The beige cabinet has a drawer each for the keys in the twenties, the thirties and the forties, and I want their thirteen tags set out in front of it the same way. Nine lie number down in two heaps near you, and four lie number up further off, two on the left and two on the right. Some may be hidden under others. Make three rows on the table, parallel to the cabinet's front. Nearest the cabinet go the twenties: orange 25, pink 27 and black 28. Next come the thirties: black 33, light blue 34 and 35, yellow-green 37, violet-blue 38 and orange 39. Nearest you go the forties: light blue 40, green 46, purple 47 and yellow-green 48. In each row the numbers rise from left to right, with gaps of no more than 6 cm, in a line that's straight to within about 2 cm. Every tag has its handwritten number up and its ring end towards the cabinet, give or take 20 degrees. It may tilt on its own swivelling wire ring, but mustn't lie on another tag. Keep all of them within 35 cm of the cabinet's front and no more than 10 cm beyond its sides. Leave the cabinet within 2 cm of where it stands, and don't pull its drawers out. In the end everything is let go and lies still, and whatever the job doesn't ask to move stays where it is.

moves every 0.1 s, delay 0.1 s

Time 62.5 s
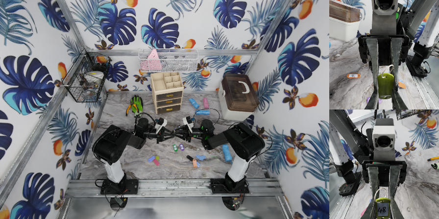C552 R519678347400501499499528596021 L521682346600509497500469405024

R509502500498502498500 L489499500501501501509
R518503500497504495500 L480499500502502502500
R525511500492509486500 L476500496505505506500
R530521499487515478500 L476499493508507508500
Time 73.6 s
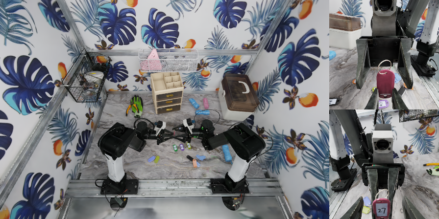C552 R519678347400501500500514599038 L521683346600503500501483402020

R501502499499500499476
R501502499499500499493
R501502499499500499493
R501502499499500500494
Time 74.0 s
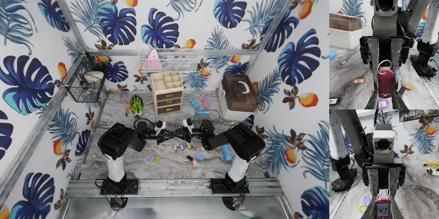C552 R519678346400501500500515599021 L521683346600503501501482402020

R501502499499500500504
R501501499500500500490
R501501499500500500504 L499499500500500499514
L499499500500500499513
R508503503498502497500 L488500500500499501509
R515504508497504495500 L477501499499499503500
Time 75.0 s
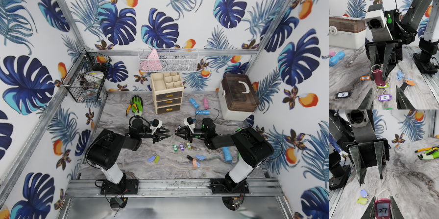C552 R523683353403520515520526594021 L514677345599511506507490401032

R503539540473535458500 L469547476481491542500
R507544538470538455500 L463551473479487551500
R512544537469540454500 L457553466478484561500
R516549535468542453500 L451556458476482569500
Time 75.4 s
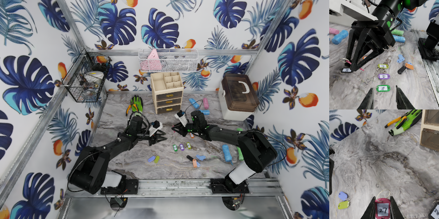C552 R519691366427560533559530575021 L508682343589543514523485404032

R521554531467542453500 L446559450474482575500
R524553528468542453500 L438561450475480576500
R525549521474536460500 L431562454477478573500
R525544514479530467500 L428560457479478570500
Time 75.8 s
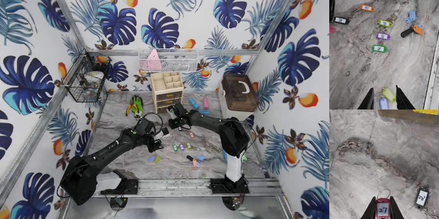C552 R518706379473592530591514540021 L501694330544589510543489410032

R525537501486520477500 L438552468485482553500
R519528497492512486500 L452543479491486536500
R512519496496507493500 L466525488496491520500
R505513500499504497500 L476517489497494513500
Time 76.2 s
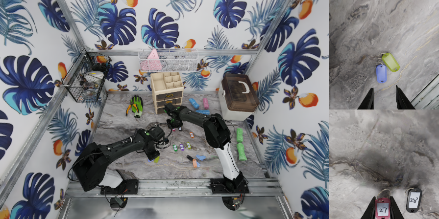C552 R523717379495598521597500525021 L489707323506600503557499418032

R502511501 L484510491497497509500
R501510501 L487508491496498507500
R500507503 L488508491496498507500
R499505504 L488508491495499506500
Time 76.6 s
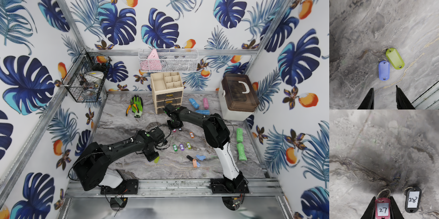C552 R524718379496598520597499524021 L488708323503600504558502419032

R499505503 L489508491495499506500
R499505504 L491506492496500505500
R499504503 L493503495497500503500
R499501503 L496501497
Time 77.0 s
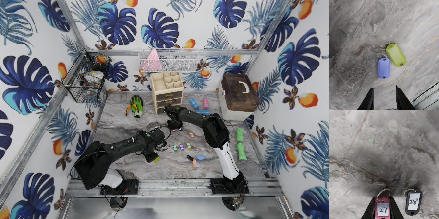C552 R524720379497598520597498523021 L486709321499600501559501419032

R498498503 L498500498
R498497502
R498497502
R498497502
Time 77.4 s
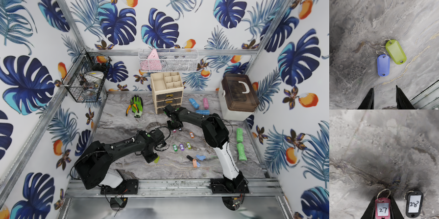C552 R524720379498598520597498522021 L485709321498600500559501419032

R498497501
R498498501
hold
hold
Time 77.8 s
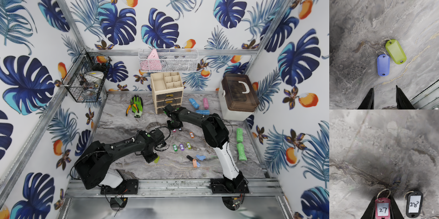C552 R524720380497598520597498522021 L485709321498600500559501419032

hold
hold
hold
R500500500500500500514 L500508502501501500509
R500499500500500500513 L500516503501501500509
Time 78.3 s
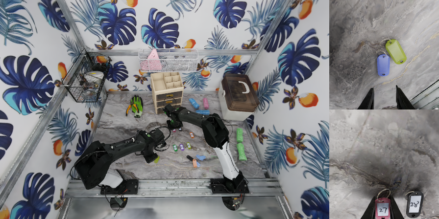C552 R524720380497598521597498522024 L485710320498600500558501419037

R500488500500500500509 L501521504501501500505
R501477500 L504521505
R501469499 L506517507502501498500
R503466497 L507514508503501497500
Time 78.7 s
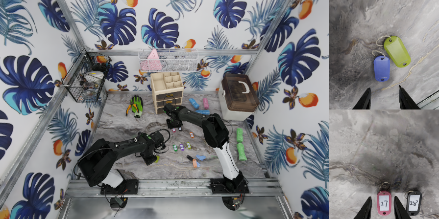C552 R523716381496598522597499522032 L484716319496600498557501418041

R504473495 L506511507503501497500
R504479495 L505510506502500498500
R504484495 L505508506
R503485496 L504508506
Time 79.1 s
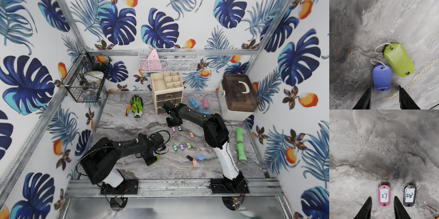C552 R523713380498598520597498523032 L484719320496600498557501418041

R502484498 L504505505
R502484499 L503503504
R501485499 L502502504
R501489500 L502502504
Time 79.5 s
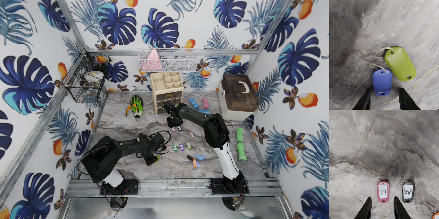C552 R523711380497598520597498522032 L484720320497600499557501418041

R501496500 L502502504
R501502499 L502502504
R501504499 L502502503
R501504499 L502502503
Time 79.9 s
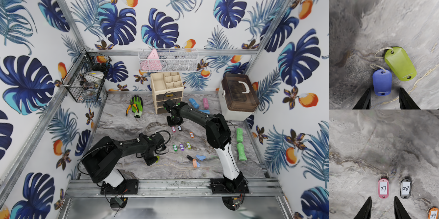C552 R523708380496598521597499522032 L484720320497600499557501418041

R501504500 L502502503
R501504500 L502502503
R501503499 L502502503
R501503500 L502502503
R501503500 L502502503
R501503499 L502502503
R501503499500500500524 L502503503501500499472
R501503500500500500524 L502503503501500499472
R500503500500500500513 L502502502501500499485
L501501501501500499494
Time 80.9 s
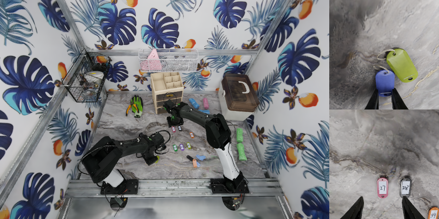C552 R524709379497598521597498522056 L484720321497600500557501418020

L501488501501500499494
L501475501501500499494
L514459508498498489504
L527444515495497478500
R501494493501498507500 L538443519491495463500
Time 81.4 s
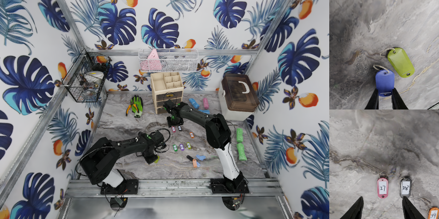C552 R524709380497598521597498522056 L487713325505600500559497420020

R503488485501495514500 L542449514487496454500
R503474475503490530500 L545456508484497447500
R498457474507486546500 L552455509484498441500
R491447477510483559500 L557452512486498436500
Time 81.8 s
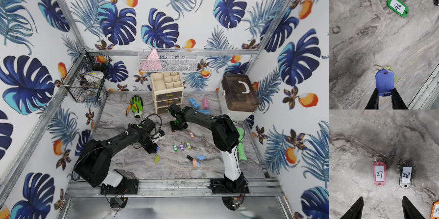C552 R530709368481597517595515526056 L496702332548588493559462429020

R483444480513480565500 L557453512486498435500
R476446478514477568500 L552453511488498440500
R476445474514475569500 L547450514491499446500
R479441472515475566500 L540448516495500454500
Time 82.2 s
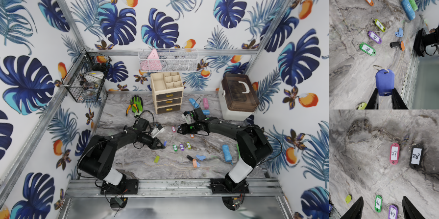C552 R533701360430569517570563534056 L509698335586550490536426443020

R482434472516475563500 L534449517497500460500
R486433474517478554500 L529451515499501466500
R491435475517481545500 L526452513501501470500
R495448478514484534500 L523455509503503475500
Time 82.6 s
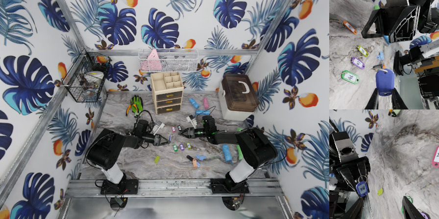C552 R530690353403524509526585545056 L516693342597522494516415450020

R499458479512487525500 L520457505504503479500
R497466486511490517500 L514462500505503484500
R495473491510493510500 L508468497506504489500
R487483494507494506500 L505476496506504493500
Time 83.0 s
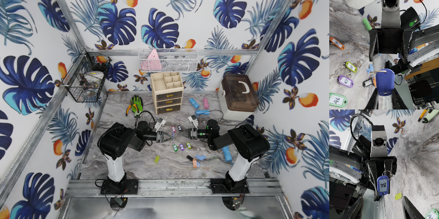C552 R530682349400504504506586551056 L520686345600507495504414450020

R481491495505495503500 L504484495504504495500
R476494497504496502500 L504488495503503497500
R476494501504498502500 L504490495503503497500
R481495504503500502500 L503492496503503498500
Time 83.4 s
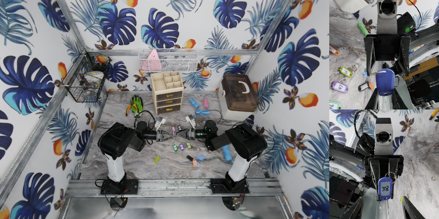C552 R524681346400503498502585553056 L521684344600505494501414449020

R484496505503501502500 L502493498503502499500
R490496505503501501500 L501495500
R494495505504500502500 L501496501
R496495504503500502500 L501496501
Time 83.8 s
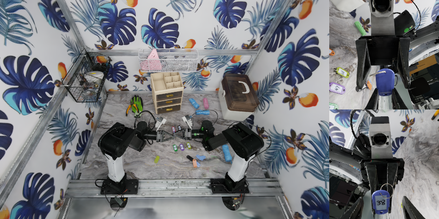C552 R520681347400503499502585552056 L521683343600504492499415448020

R497496503503499501500 L501497501
R497496503503499501500 L501498500
R497496502503499501500 L500499501
R498497501503499501500
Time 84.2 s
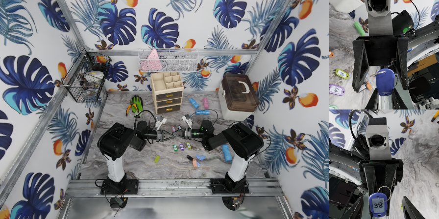C552 R520680348400502500502585553056 L522682343600504492499416446020

hold
hold
hold
hold
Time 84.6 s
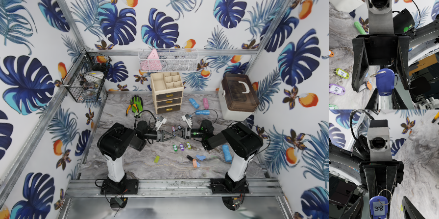C552 R520680348400502500501584554056 L522682343600504492499415447020

hold
R500499499500500500460
R500498498500500500460
R500498498500500500476
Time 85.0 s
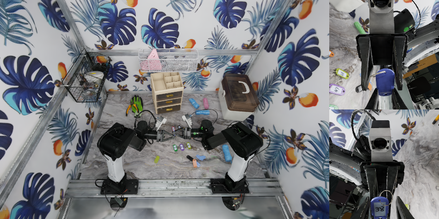C552 R520680348400501499501584555025 L522682343600504492499416446020

R500499498500500500489
R500498498500500500489
R500499498500500500489
R500499498
R500499498
R500499498
R500498498
R500499498
R500499498
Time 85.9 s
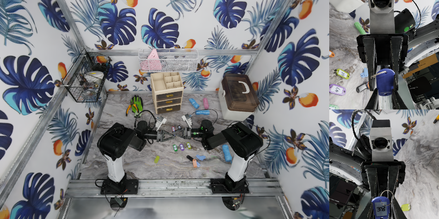C552 R519680348400501499501584554025 L522682343600504492499416446020

hold
hold
hold
hold
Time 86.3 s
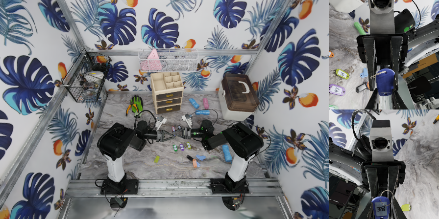C552 R519679347400501500501584554025 L521682343600504492499416446020

hold
hold
L500500500499500500514
R501500500 L500500500499500500513
R509502502499501497490 L490501500500500501508
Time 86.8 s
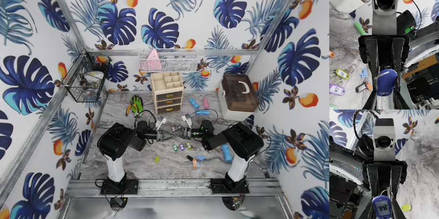C552 R519679347400501499500583556024 L521682344600504492499414448032

R517506503497502494491 L479501501502500502500
R523512507495505487491 L476504498502499508500
R524519511494506480490 L476510493501499513500
R524529514491508470490 L480520483498500520500
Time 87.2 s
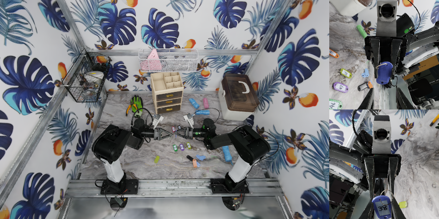C552 R524679348400509502509581558024 L516678346600507496504417444032

R523537517489510463490 L481531480495500526500
R527547519486514452490 L478542476493497538500
R533557518483518442490 L472549471492494549500
R539561517483520435490 L467553463492492562500
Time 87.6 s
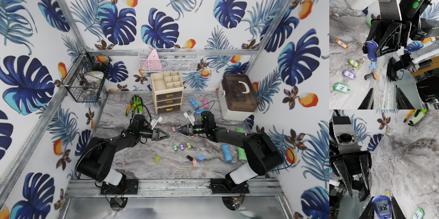C552 R527685356410542513542573553024 L512680343596529500524420445032

R542561513483521431490 L463556455492492572500
R547567510482522430490 L458560449491492579500
R553571510482524429490 L450563450491490581500
R554566508485522438490 L441566456491487578500
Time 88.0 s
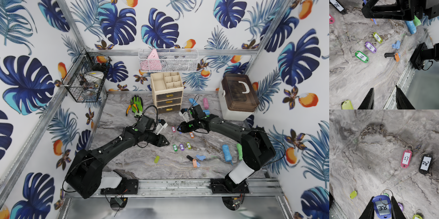C552 R532699362455587519585535539024 L510689331562579503569448449032

R551556508489520447490 L437564461493486576500
R543544503492516465490 L444557473496488558500
R532534503496512479490 L453548483498491540500
R522524502498509489490 L463530492500494524500
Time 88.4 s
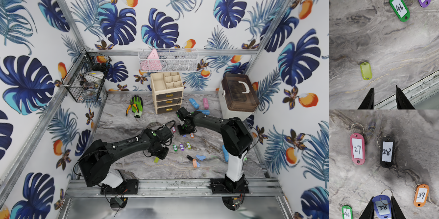C552 R541714365494599515596501529024 L502705321511599501590491458032

R516521501498508493490 L472520494499497516500
R513519499498507495490 L479513494498499512500
R512516499497507495490 L482512492497501510500
R511512499497507496490 L482511491496501509500
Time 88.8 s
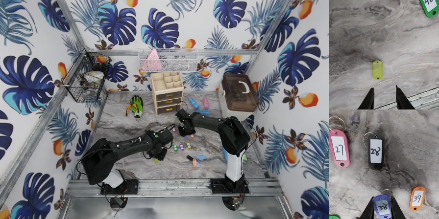C552 R542717365497599516596498528024 L498707322505600504593497462032

R510510500497507496490 L483511491496502509500
R509509500497506497490 L485510491496502508500
R509509500497506497490 L488507493497502506500
R508507500498505497490 L492503495498502504500
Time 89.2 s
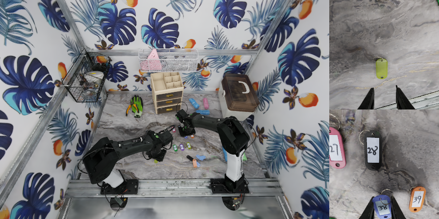C552 R543719364499599515597497526024 L495709321499600501593501462032

R505503501499504498490 L496501497
R503499501
R502498501
hold
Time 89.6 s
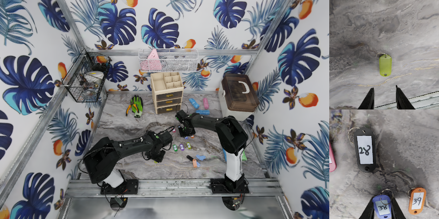C552 R544720364501599514597496522024 L494709320497600500592503461032

hold
hold
hold
hold
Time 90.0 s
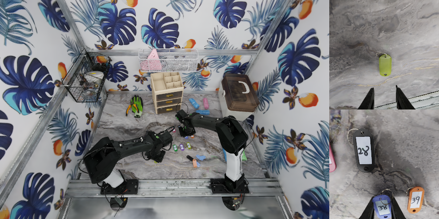C552 R544719364501599514597496522024 L494709320497600500592503461032

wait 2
R500500500500505501490 L501508500500500499509
R501500499500511501490 L501516500500500499509
R501500499499515502490 L501521500500500499505
R501501498499516502490 L503521501
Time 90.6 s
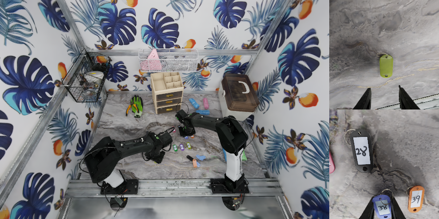C552 R544719364502599514599496515024 L493713319495600498592504461040

R501501499499512501490 L506516504502500497500
R500501499499508501490 L507513505502500497500
R500500499500504500490 L507510504502500497500
L506509504502500497500
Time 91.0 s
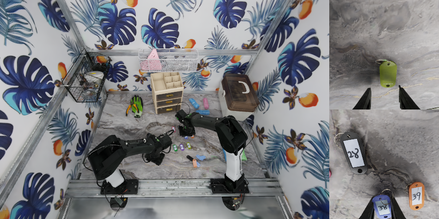C552 R544720364502599513600497506024 L493718319495600499592504461041

L505508503502500497500
L505507503
L504505503
L504502503
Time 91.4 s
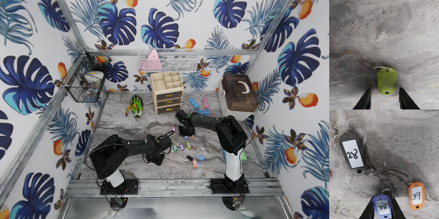C552 R544720364502599513600497505024 L493720319496600499592503460041

L503502502
L503502502
L503502502
L503502502
L503502502
L503502502
L503502502
L503502502
L503502502
L503502502
L503502502
R501500499500500500514 L503502502501500499473
R501500499500500500510 L503503502501500499473
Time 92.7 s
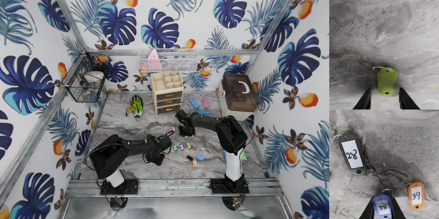C552 R545720365502599513600497505026 L494720319497600499592503460028

R500486499500500500507 L502502502501500499485
R499472499 L501502501500500500494
R493456495503496514500 L500488501500500500494
R485443493506493529500 L500474502500500500494
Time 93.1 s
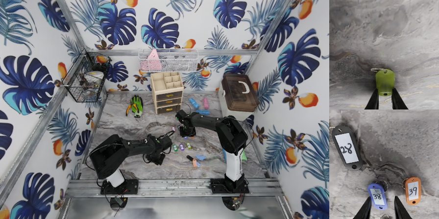C552 R545716363502599512600497505034 L494720319497600500592503460020

R479444487508487545500 L512457511500500486504
R474452487509483555500 L524442520500501472500
R467461487510480561500 L532440525499502455500
R459460489513477565500 L537444525498504445500
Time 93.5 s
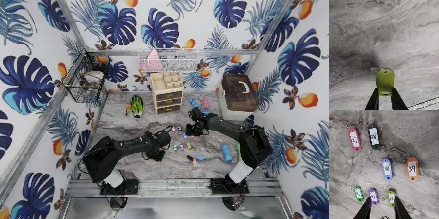C552 R546703356461591515592538511034 L497709324515599501592487462020

R455452490516475567500 L542452521497507438500
R455442491519475569500 L546454519498510433500
R460438492521477564500 L550450520501511431500
R466436491521479558500 L552442523505510429500
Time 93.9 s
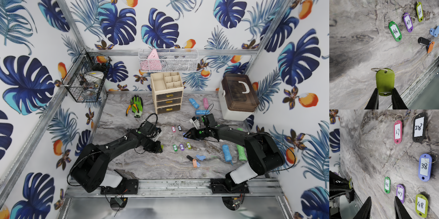C552 R538698351415552511553581523034 L504702331565576498572439467020

R473440492519482548500 L548440523506510436500
R479445491517484540500 L541439522507509443500
R485451490515486532500 L534437522509508451500
R489456489514488526500 L528437520510507456500
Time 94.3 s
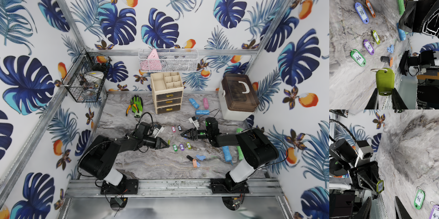C552 R532689350402518507519593532034 L515697338593537497534412468020

R493464490513490518500 L521443516510506464500
R495471490512492512500 L516447513510505470500
R496478491511493507500 L510454506510505477500
R497486491508494504500 L504460501510505484500
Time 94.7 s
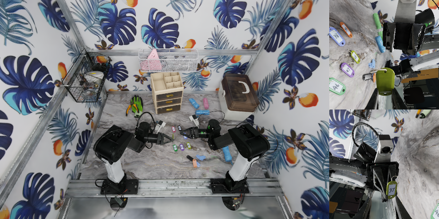C552 R531682350400504504505592538034 L521690344599514499512406468020

R497492492506495503500 L501466498510505489500
R497493493505495502500 L500475497509504492500
R498495494505496502500 L500480498507504494500
R499498497503498501500 L499484498506504495500
